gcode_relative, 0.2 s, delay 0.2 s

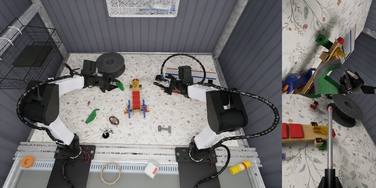R 360 -118 119, 44 77 -47, 87 -24 42, 13. L 361 115 112, 31 -76 -57, 57 -33 75, 32. Camera -189 -47 818, 56 3 -83, 3 -100 -1

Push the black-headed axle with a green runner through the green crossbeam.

T1 G91 G1 X-10.1 Y-1.4 Z2.6 A0.0 B-3.8 C3.1 S0.0
T2 G91 G1 X-16.1 Y-13.1 Z7.9 A-2.4 B-5.3 C-4.9 S0.0
